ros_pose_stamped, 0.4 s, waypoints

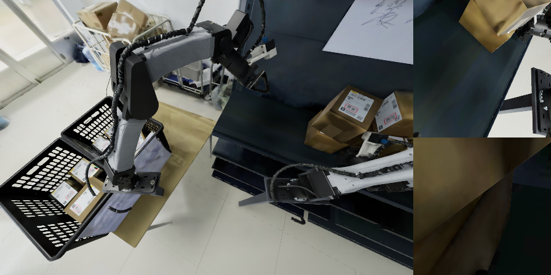R 192 -532 34, 95 2 -32, 0 -100 -7, 0. L 313 -164 213, -18 -80 -58, -86 -15 48, 90. Camera -84 -4 552, 48 5 -88, 5 -100 -3
right_pose: {position: {x: 0.1920, y: -0.5323, z: 0.0340}, orientation: {x: -0.813, y: 0.019, z: -0.581, w: 0.028}}
right_gripper: {position: 0.0000}
left_pose: {position: {x: 0.3126, y: -0.1642, z: 0.2135}, orientation: {x: 0.741, y: -0.489, z: 0.162, w: 0.431}}
left_gripper: {position: 0.0898}

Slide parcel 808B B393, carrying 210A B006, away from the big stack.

right_pose: {position: {x: 0.2137, y: -0.4844, z: 0.0365}, orientation: {x: -0.858, y: 0.053, z: -0.500, w: 0.101}}
right_gripper: {position: 0.0128}
left_pose: {position: {x: 0.3125, y: -0.1642, z: 0.2133}, orientation: {x: 0.741, y: -0.489, z: 0.162, w: 0.431}}
left_gripper: {position: 0.0896}
